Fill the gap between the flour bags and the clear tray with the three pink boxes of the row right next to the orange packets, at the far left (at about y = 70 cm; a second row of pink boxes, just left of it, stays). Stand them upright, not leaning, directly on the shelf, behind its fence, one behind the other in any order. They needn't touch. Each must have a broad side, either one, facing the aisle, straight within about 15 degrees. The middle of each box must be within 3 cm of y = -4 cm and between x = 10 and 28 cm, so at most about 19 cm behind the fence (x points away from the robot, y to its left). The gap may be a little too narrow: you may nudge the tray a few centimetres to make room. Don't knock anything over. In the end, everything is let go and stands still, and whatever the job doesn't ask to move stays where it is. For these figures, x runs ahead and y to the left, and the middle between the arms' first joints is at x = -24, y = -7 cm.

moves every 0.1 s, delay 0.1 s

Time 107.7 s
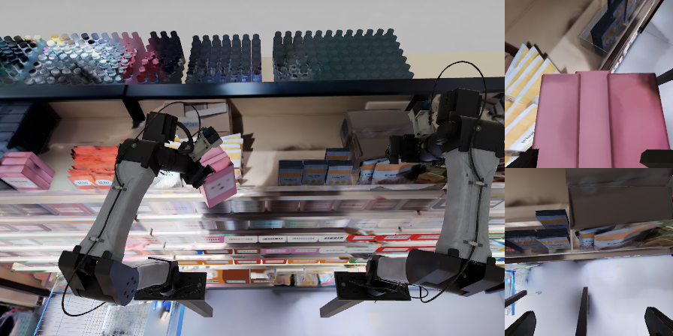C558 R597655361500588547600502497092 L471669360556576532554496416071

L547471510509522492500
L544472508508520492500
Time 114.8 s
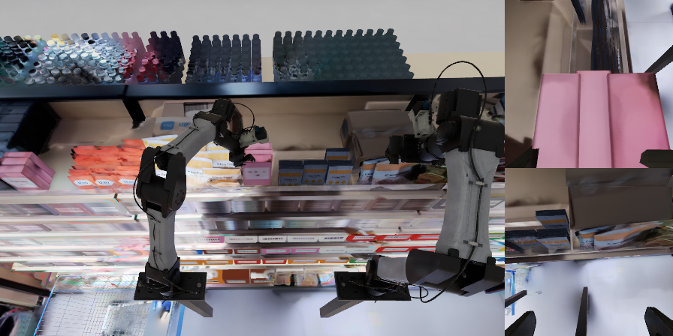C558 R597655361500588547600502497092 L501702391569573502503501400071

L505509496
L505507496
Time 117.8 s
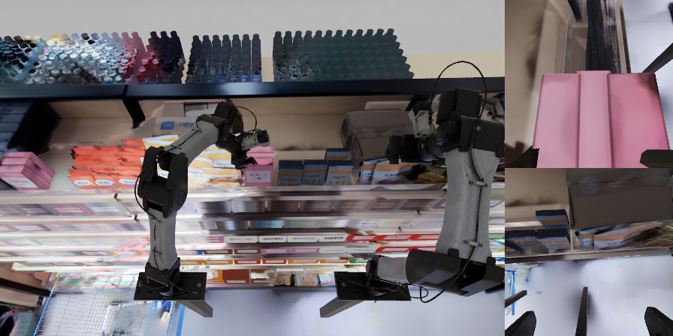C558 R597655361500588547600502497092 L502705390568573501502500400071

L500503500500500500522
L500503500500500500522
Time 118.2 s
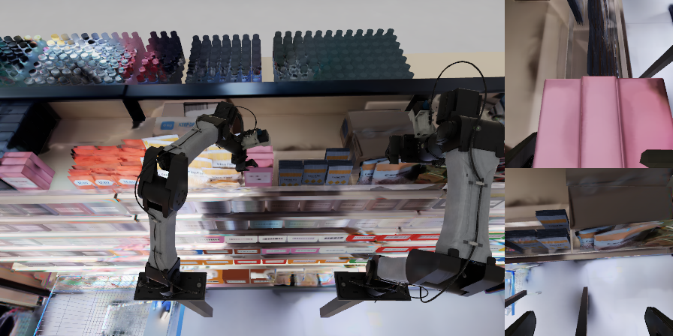C558 R597655361500588547600502497092 L503704390569572501501500400092

L498504499
L498505499
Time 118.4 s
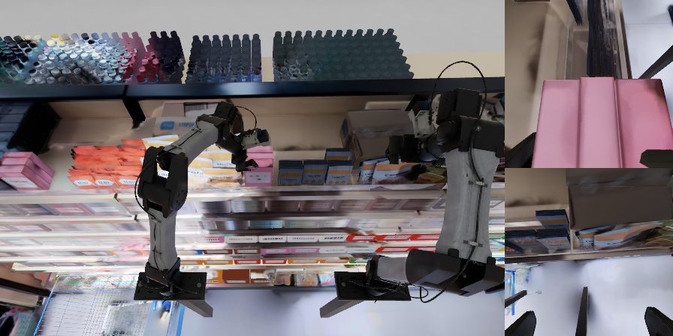C558 R597655361500588547600502497092 L503704390570572501501500400092

L497498498
L496491497
L494479498
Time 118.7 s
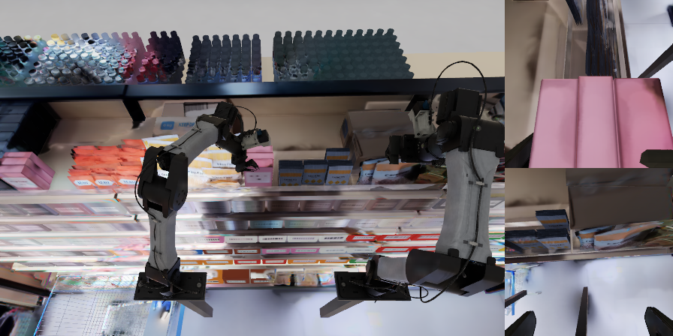C558 R597655361500588547600502497092 L503705389569572500501498400092

L493466502
L487449505505500499500
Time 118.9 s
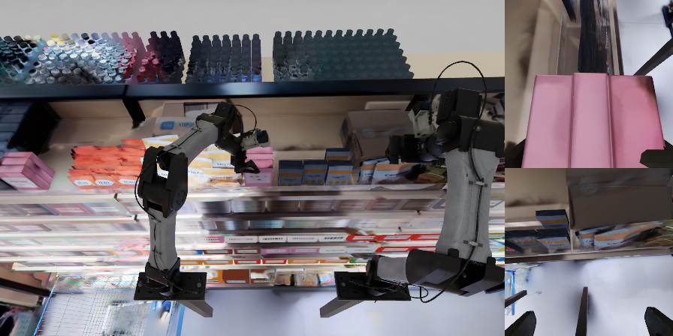C558 R597655361500588547600502497092 L502703387568573497501494400092

L481439506507500499500
L474431498508501498500
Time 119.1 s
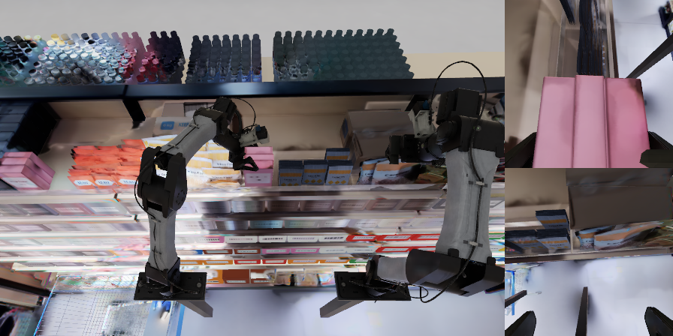C558 R597655361500588547600502497092 L500698387567574495502492400092

L472427488509501498500
L481443491511502497500
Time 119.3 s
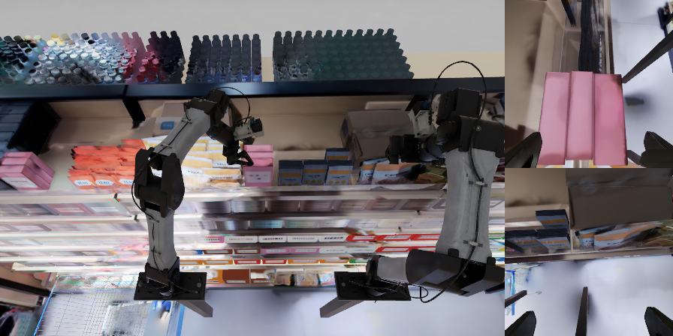C558 R597655361500588547600502497092 L496690386567574495503491400092

L491462497511502497500
L497480500507502498500
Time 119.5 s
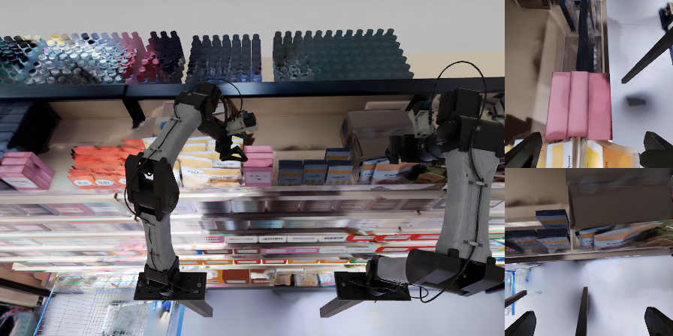C558 R597655361500588547600502497092 L493682385568573498503495400092

L498489500504502499500
L498489500504501499500
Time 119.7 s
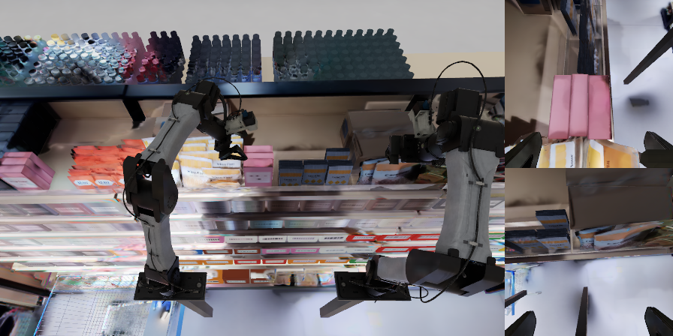C558 R597655361500588547600502497092 L493681385568573498502496400092

L498489501504501499500
L498491501503500499500
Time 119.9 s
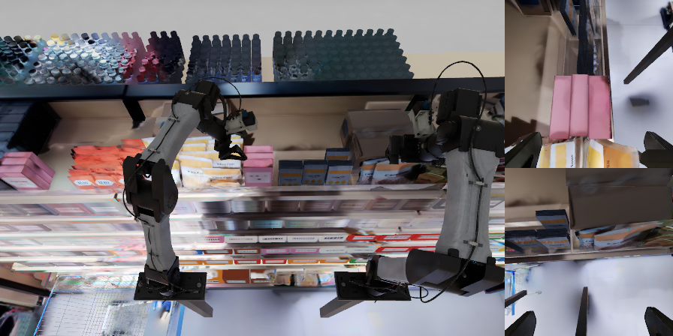C558 R597655361500588547600502497092 L493680385568573499501497400092

L498491500503500499500
L499493499
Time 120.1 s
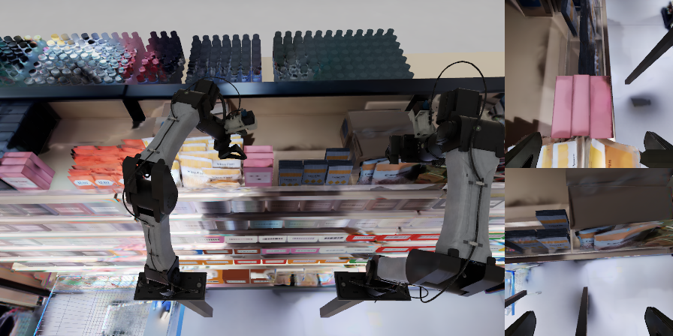C558 R597655361500588547600502497092 L492680385569573499501498400092

L500494499
L500496499
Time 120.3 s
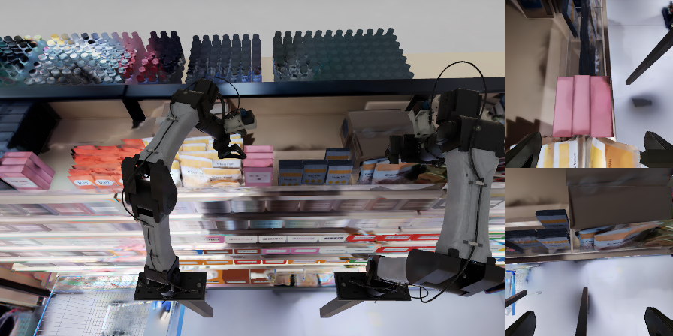C558 R597655361500588547600502497092 L492678385569573500501499400092

hold
hold
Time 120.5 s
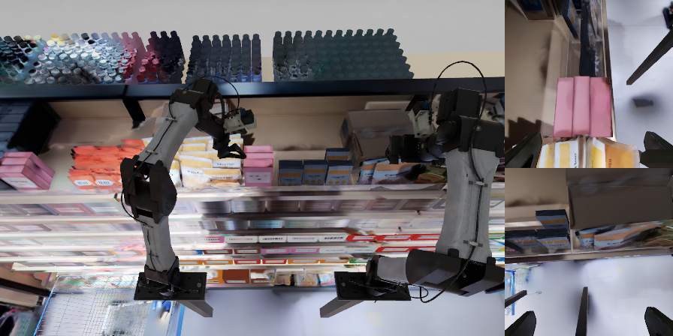C558 R597655361500588547600502497092 L492678385569572500501499400092

hold
hold
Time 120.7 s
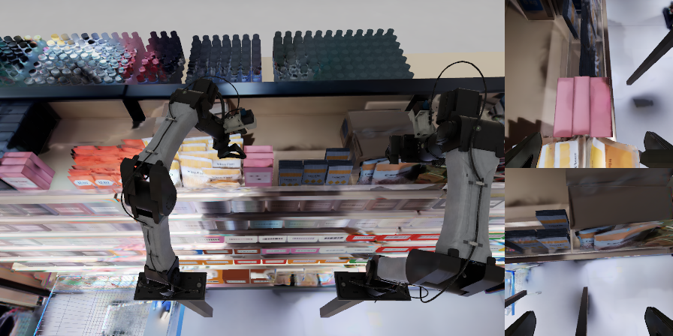C558 R597655361500588547600502497092 L492678385569572500501499400092

hold
hold
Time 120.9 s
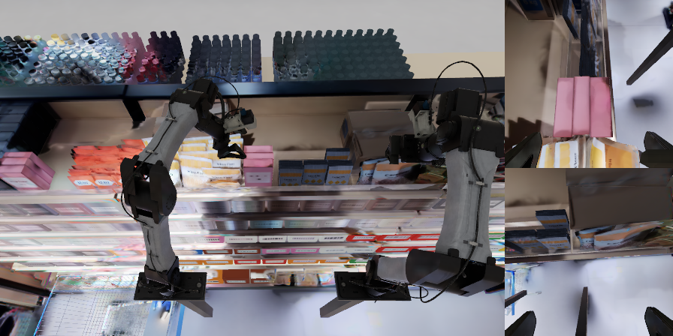C558 R597655361500588547600502497092 L492678385569572500501499400092

hold
hold
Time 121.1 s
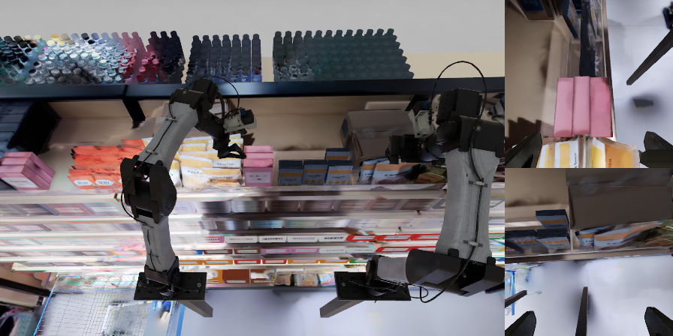C558 R597655361500588547600502497092 L492678385569572500501499400092

hold
hold
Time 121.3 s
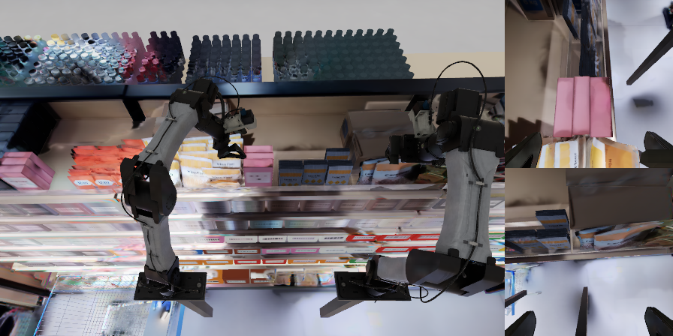C558 R597655361500588547600502497092 L492678385569572500501499400092

hold
hold
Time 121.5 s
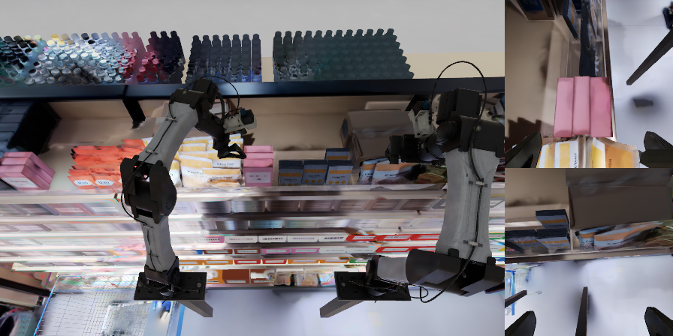C558 R597655361500588547600502497092 L492678385569572500501499400092

hold
hold
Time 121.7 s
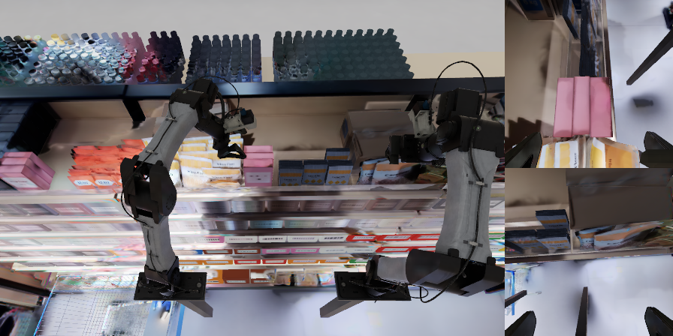C558 R597655361500588547600502497092 L492678385569572500501499400092

done
